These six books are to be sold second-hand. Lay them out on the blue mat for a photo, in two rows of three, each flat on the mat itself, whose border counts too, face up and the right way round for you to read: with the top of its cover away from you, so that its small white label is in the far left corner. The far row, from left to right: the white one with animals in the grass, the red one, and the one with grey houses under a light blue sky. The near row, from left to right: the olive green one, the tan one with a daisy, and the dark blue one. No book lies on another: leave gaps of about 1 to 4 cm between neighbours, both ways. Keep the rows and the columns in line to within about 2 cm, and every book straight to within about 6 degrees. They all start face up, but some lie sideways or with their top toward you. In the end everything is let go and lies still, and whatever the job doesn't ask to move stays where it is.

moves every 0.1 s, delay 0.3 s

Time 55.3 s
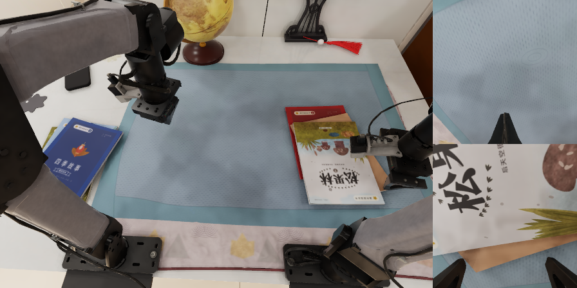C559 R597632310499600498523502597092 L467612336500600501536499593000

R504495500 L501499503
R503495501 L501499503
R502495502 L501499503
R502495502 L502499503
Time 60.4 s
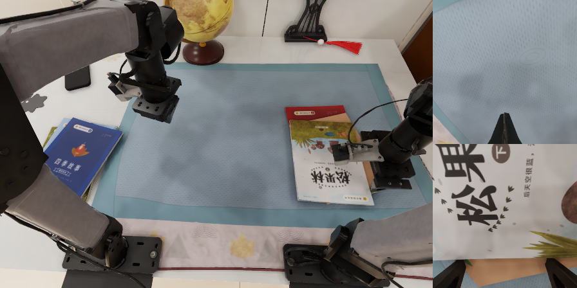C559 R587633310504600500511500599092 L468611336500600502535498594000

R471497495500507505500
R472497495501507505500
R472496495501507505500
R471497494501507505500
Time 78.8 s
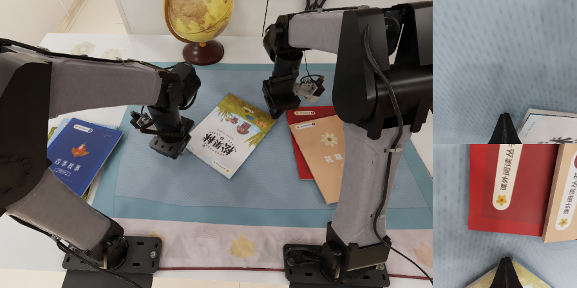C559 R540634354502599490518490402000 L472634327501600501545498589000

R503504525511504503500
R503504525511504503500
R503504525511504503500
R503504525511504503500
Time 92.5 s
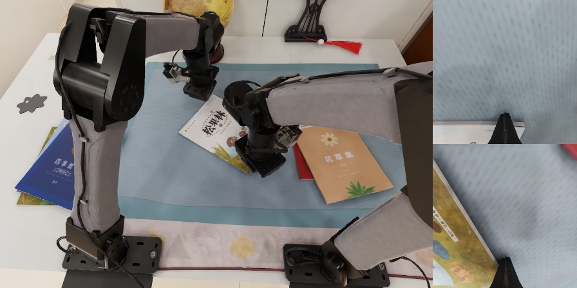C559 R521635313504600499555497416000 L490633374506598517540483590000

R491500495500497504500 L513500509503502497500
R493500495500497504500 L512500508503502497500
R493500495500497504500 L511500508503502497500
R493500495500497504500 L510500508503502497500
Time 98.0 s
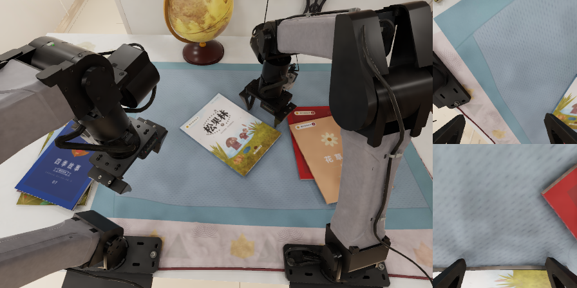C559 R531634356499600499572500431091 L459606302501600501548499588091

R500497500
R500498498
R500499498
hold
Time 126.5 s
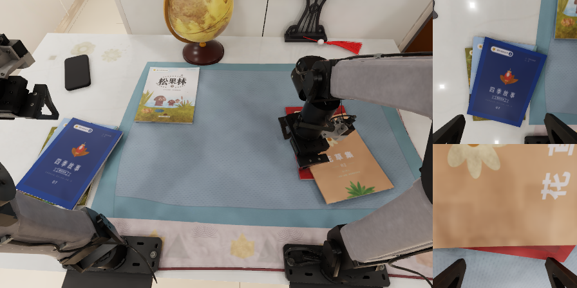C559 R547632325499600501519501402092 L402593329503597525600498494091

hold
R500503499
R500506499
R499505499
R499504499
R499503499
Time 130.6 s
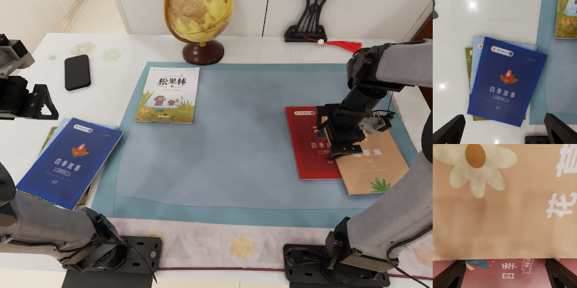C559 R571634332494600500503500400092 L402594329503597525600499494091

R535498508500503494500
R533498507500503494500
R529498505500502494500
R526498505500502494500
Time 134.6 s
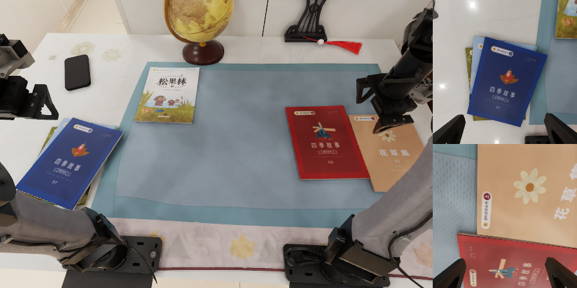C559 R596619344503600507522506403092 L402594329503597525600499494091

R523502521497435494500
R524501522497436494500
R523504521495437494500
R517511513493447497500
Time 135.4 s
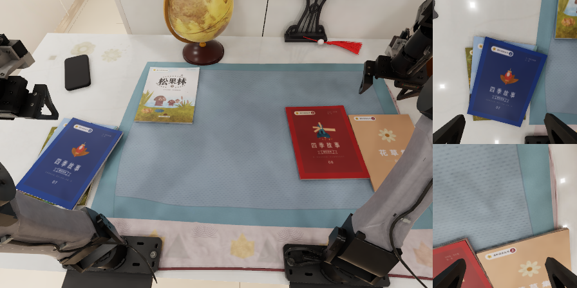C559 R608621362506599511596497473092 L402594329503597525600499494091

R500521492492493504500
R500517492493496503500
R500515492495498503500
R500513493496499502500
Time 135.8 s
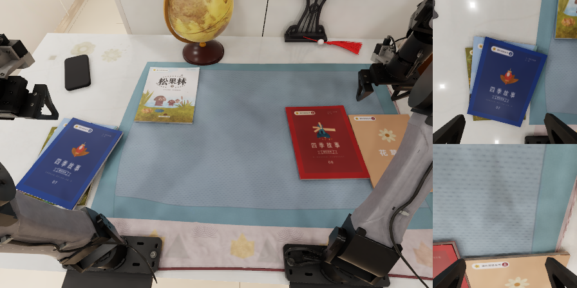C559 R609628363502600504600498494092 L402594329503597525600499494091

R500512493497499502500
R500513493497499501500
R500514493497499501500
R501513493497499502500
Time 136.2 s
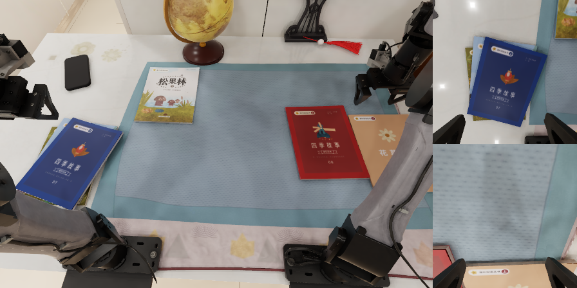C559 R609630363501600502600499495092 L402594329503597525600499494091

R502512495
R502511495
R501510496
R501509496
R501509496
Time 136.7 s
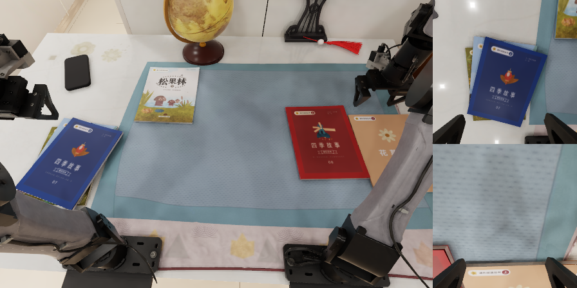C559 R609631362501600501600499495092 L402594329503597525600499494091

R500507497
R500504499
hold
hold
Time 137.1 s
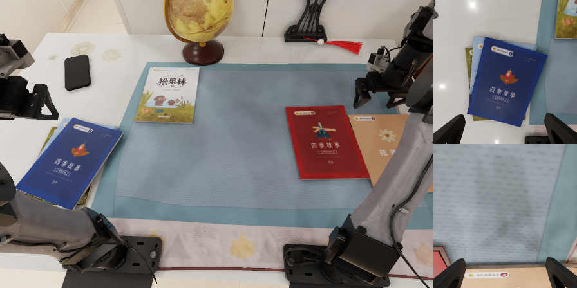C559 R609633361500600499600500496092 L402594329503597525600499494091

hold
R499502501
R499505500
R499505500
R499504500
hold
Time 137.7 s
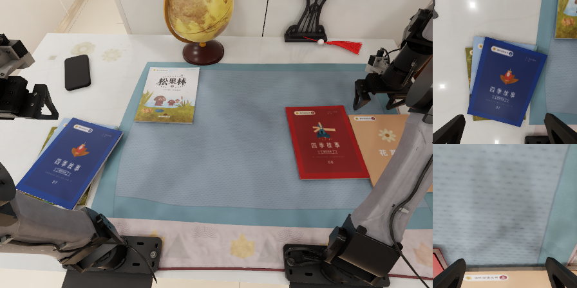C559 R609634361500600499600500496092 L402594329503597525600499494091

hold
hold
R499500498
R499500495
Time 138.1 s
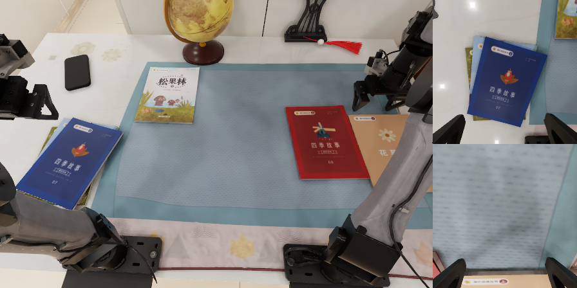C559 R609635361500600499600500496092 L402594329503597525600499494091

R500500492
R501497492
R501497489
R501497486
R501497484
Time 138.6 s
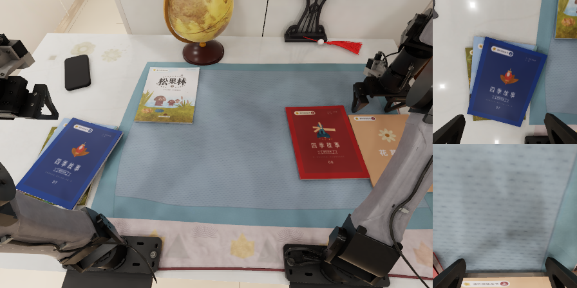C559 R609636360500600499600500496092 L402594329503597525600499494091

R501497481
R501497479496501500500
R500497477496501500500
R500497475496502500500
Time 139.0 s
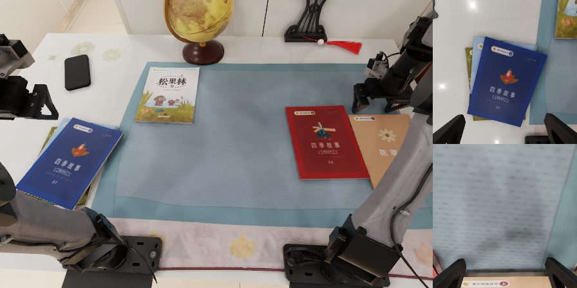C559 R609636359500600503600500497092 L402594329503597525600499494091

R500497473495502500500
R500497473495502500500
R500497472495502500500
R500498470494501500500
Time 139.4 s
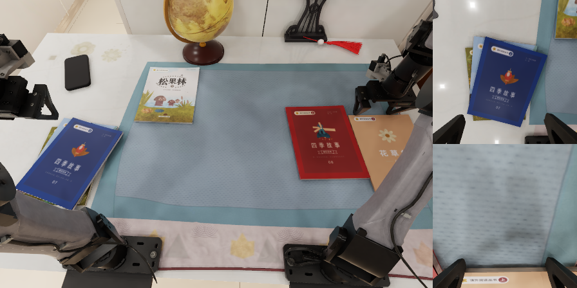C559 R609636357500600504600500496092 L402594329503597525600499494091

R499498470494501500500
R499497470494501500500
R499498469493502500500
R499498468493502500500
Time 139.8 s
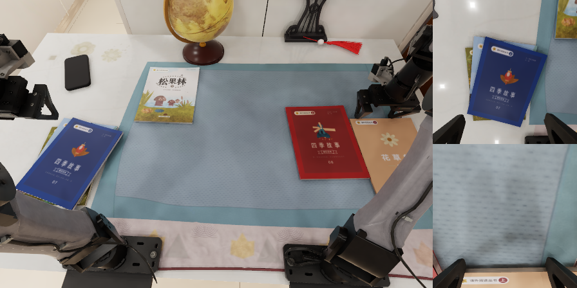C559 R609636353500600505600500496092 L402594329503597525600499494091

R500497468493502500500
R500497467493502500500
R500497467493502500500
R499497467493502500500
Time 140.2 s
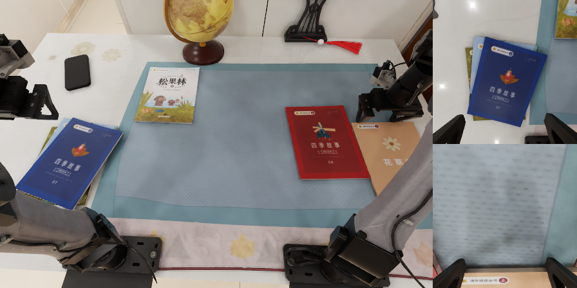C559 R609636350500600506600500496092 L402594329503597525600499494091

R499497467493502500500
R499497467493502500500
R499497467493503500500
R499498467493503500500
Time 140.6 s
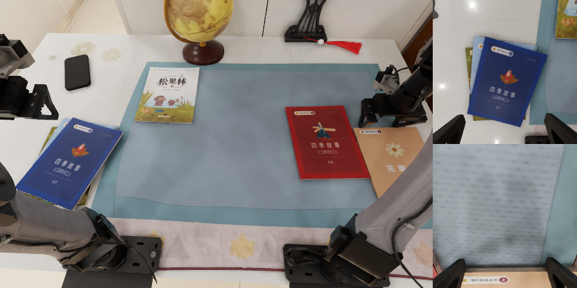C559 R609636345500600505600501496092 L402594329503597525600499494091

R499497467494503500500
R499497467494503500500
R499497467493503500500
R499497472493502500500
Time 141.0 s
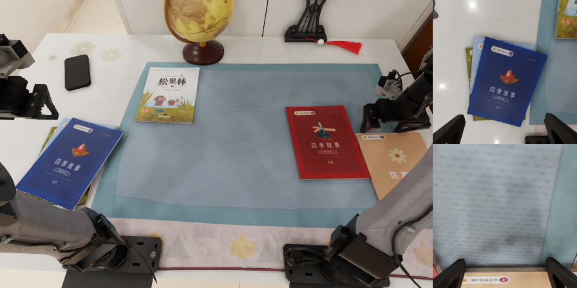C559 R609636341500600505600501496092 L402594329503597525600499494091

R498497474494502500500
R498497474494502500500
R498497472494502500500
R498497474493502500500
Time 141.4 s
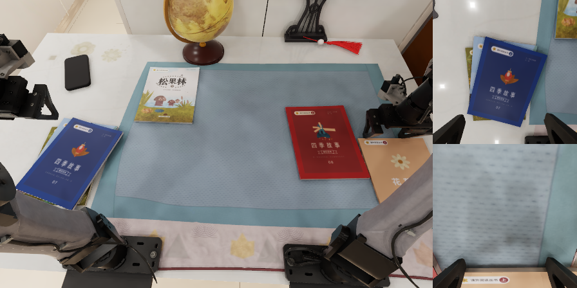C559 R610636337500600505600501495092 L402594329503597525600499494091

R497497475493502500500
R497497474493502500500
R497497475493502500500
R497497476493502500500
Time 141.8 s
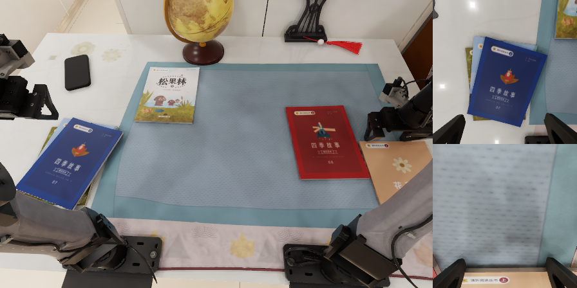C559 R610636335500600506600501495092 L402594329503597525600499494091

R497497479493502500500
R497497479494502500500
R497497480494502500500
R497497480493502500500
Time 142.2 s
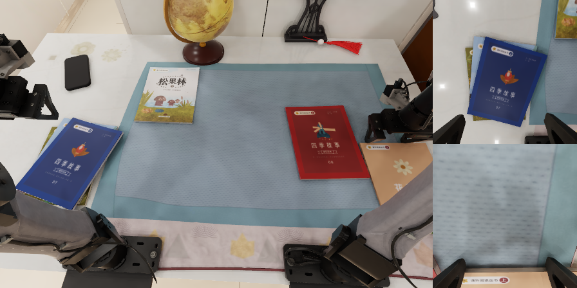C559 R610636334500600505600501495092 L402594329503597525600499494091

R498497483494502500500
R497497486494501500500
R497497490496501500500
R497497495
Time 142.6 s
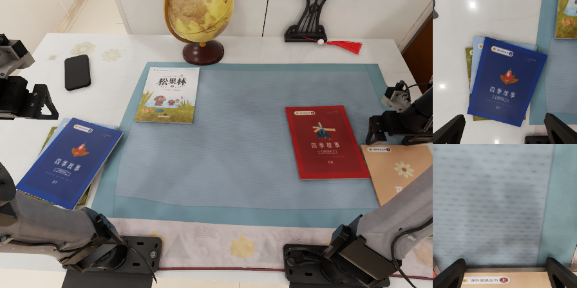C559 R610636331500600504600500493092 L402594329503597525600499494091

R498497499
R499497503
R500497505
R501497506
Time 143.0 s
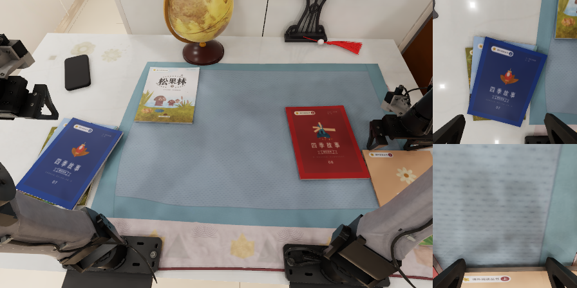C559 R609636328500600498600500493092 L402594329503597525600499494091

R501497506
R501497506
R501497506
R501497506
R502497505
R502498505
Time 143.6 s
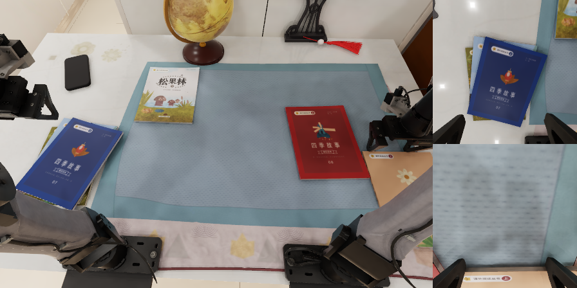C559 R609636327500600498600500493092 L402594329503597525600499494091

R501498505
R501499505
R501499505
R502495506
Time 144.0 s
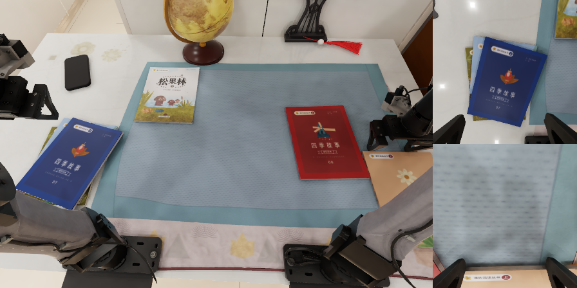C559 R609635327500600498600500492092 L402594329503597525600499494091

R502491508
R502483510502502500500
R501476510501504500500
R494475511501514501500
R488477510500523502500
R481486512501537502500
R478492515502549502500
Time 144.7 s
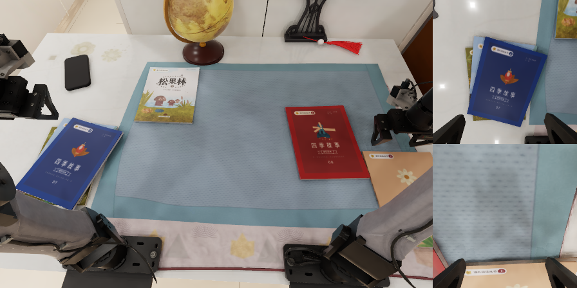C559 R611631330501600500599499489092 L402594329503597525600499494091

R477496517503558502500
R477498519504564502500
R478498520504567503500
R479498521504568503500
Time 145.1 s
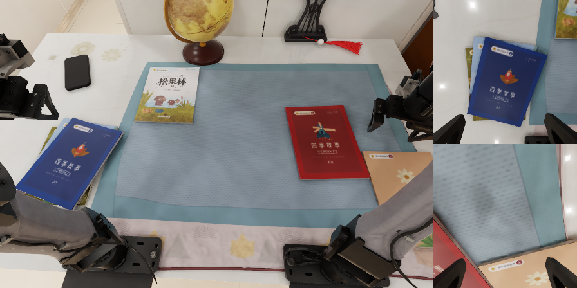C559 R606627334502600501590499456092 L402594329503597525600499494091

R482499521503564503500
R485499521502559502500
R489504517501546502500
R492511511498535503500
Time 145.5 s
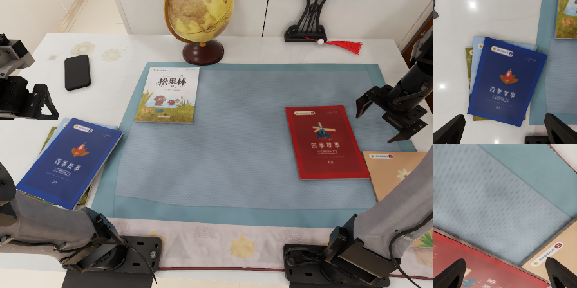C559 R598626339501600503541502409092 L402594329503597525600499494091

R495518505496522503500
R497522504494513503500
R497525503494506503500
R498525503495503502500
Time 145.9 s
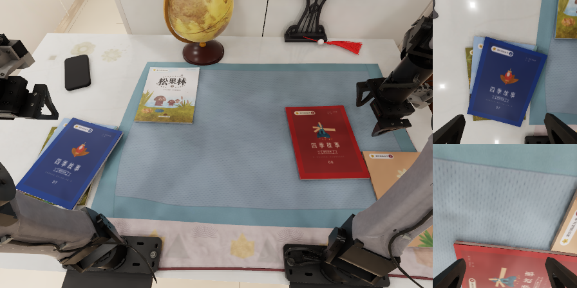C559 R596625343502600505503505400092 L402594329503597525600499494091

R498522503496501501500
R498521504
R499521504
R499521504
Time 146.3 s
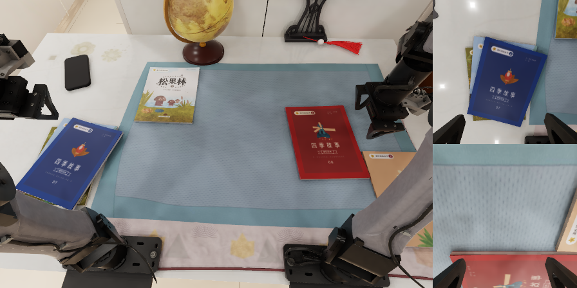C559 R596628343500600502497502400092 L402594329503597525600499494091

R499520503
R498519503
R498519502
R498519502
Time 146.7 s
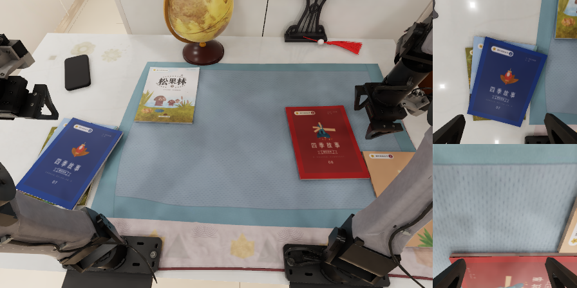C559 R596629343500600502497502400092 L402594329503597525600499494091

R498519502
R498516501
R499509500
R500503500
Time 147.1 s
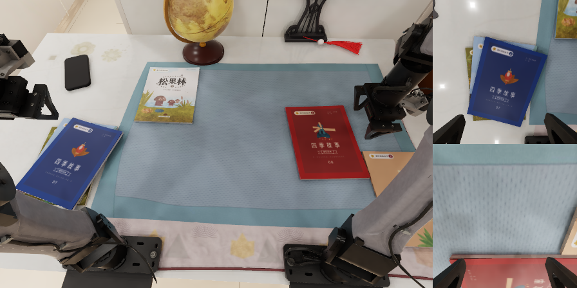C559 R596631344500600501497501400092 L402594329503597525600499494091

hold
hold
hold
hold
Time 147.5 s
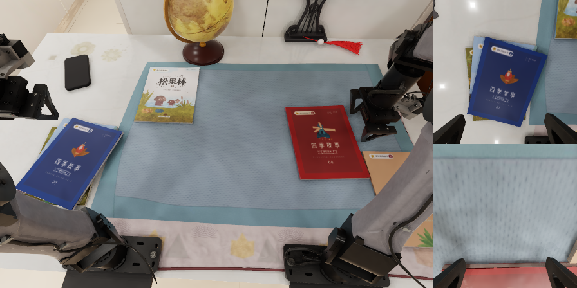C559 R595633344499600500498500400092 L402594329503597525600499494091

R500503499
R500506499
R500505499
R501503500
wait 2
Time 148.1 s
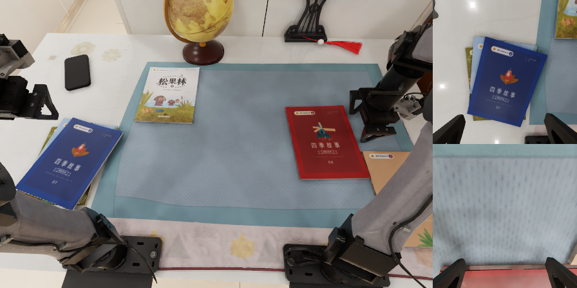C559 R595635344499600500498500400092 L402594329503597525600499494091

hold
R499500501
R496500502
R493500502
R492500501
R492500500
R492499499
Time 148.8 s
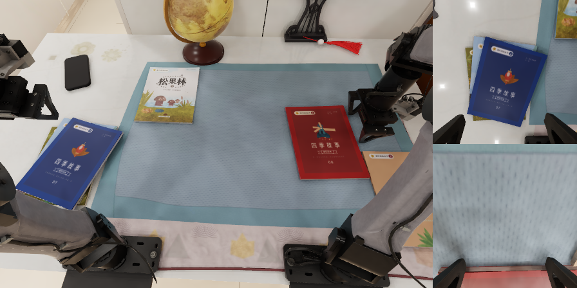C559 R594635344499600500498500400092 L402594329503597525600499494091

R489499499
R486498499
R481497499501499501500
R474497499
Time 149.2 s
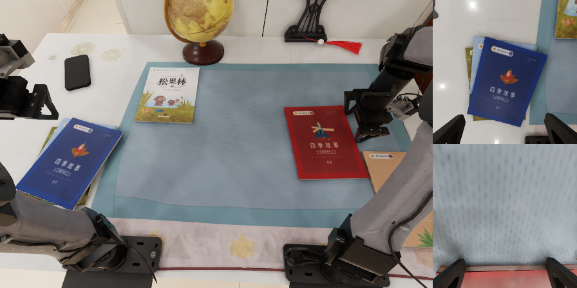C559 R592636344500600499498499400092 L402594329503597525600499494091

R467497499501498502500
R462497498500498503500
R459497497500498504500
R458497496500499504500
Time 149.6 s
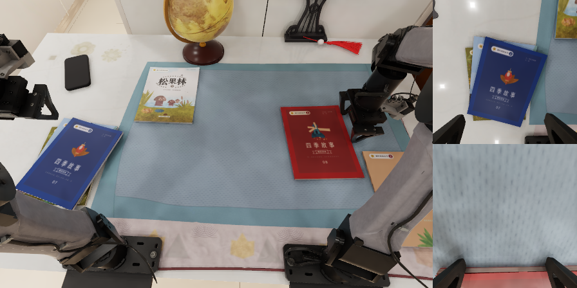C559 R589636345503600500498500400092 L402594329503597525600499494091

R458497495500499505500
R458497495500499505500
R458497495500499505500
R458497495500499505500
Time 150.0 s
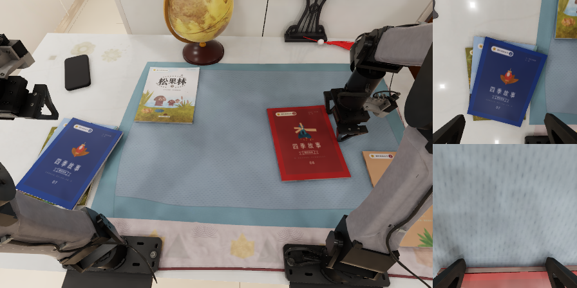C559 R578635346504600500502500400092 L402594329503597525600499494091

R457497494500500506500
R458497494500500506500
R458497493500500506500
R457497493500500506500
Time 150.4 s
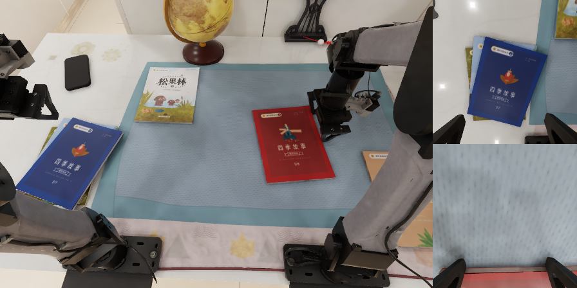C559 R567635346505600500505500400092 L402594329503597525600499494091

R457497493500500506500
R457498493499500506500
R458498493499501506500
R458498493499501506500
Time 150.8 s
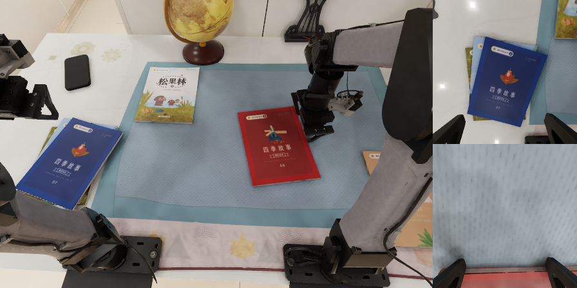C559 R557635346505600500509500400092 L402594329503597525600499494091

R462498493499501506500
R467498494499501505500
R473498495499501504500
R482498497499501504500
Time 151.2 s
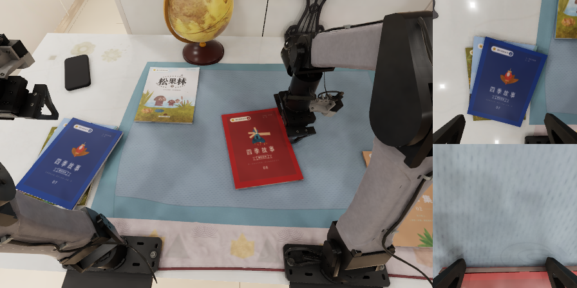C559 R545635345504600501511500401092 L402594329503597525600499494091

R485498498499501503500
R486498498499501503500
R485498498499501503500
R484498499499500503500
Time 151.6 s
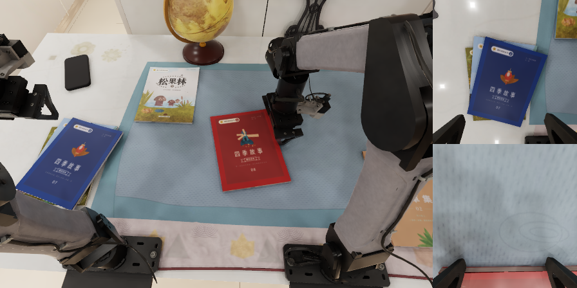C559 R540635344502600501511500401092 L402594329503597525600499494091

R486498499499500503500
R486498500499500503500
R485498500499500503500
R487498500499500503500
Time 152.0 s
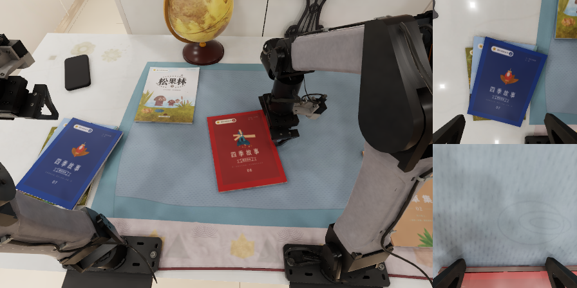C559 R537635344502600501512500401092 L402594329503597525600499494091

R489498500499500503500
R492498501499501503500
R493498501499501503500
R493498501499501503500
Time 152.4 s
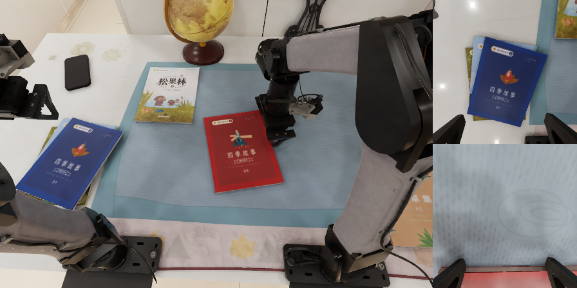C559 R535635343502600501512500401092 L402594329503597525600499494091

R493498501499501503500
R493498500499500503500
R494498500
R497498499
R500498500
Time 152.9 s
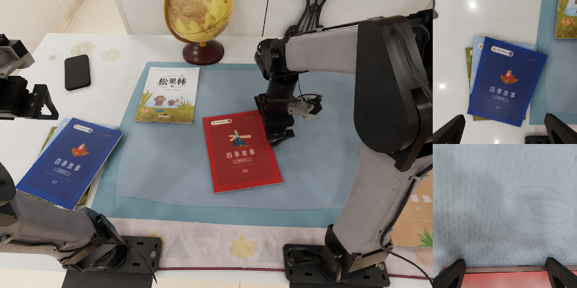C559 R534635344501600500511500401092 L402594329503597525600499494091

R501498499
R502498500
R502498499
R502498499
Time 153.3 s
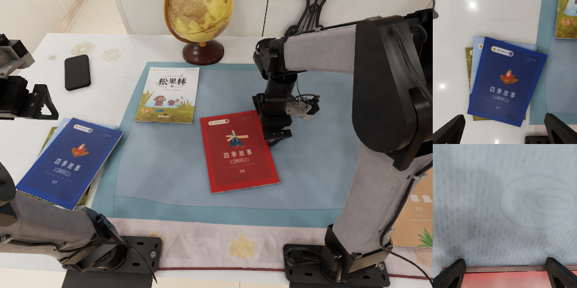C559 R532635344499600500511500401092 L402594329503597525600499494091

R503499499
R503499499
R503499499
R502499499
R502499499
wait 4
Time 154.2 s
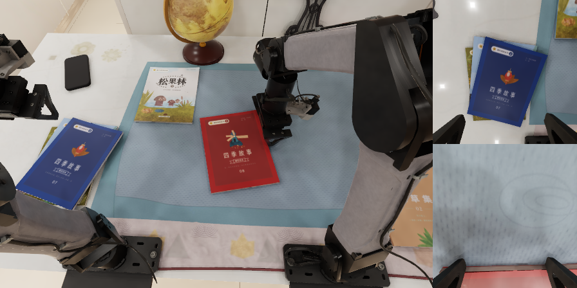C559 R532635344499600499511499401092 L402594329503597525600499494091

R503494501
R505489501
R505477499501498500500
R504467496501495500500
R498462485502485500500
R493460475503476500500
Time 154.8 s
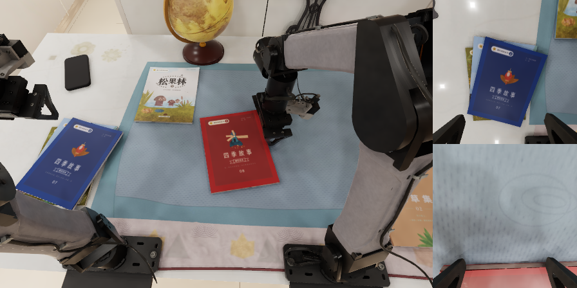C559 R532634343499600499512499401092 L402594329503597525600499494091

R485470459504462500500
R478484444505450500500
R476496433505442499500
R475500437507438499500
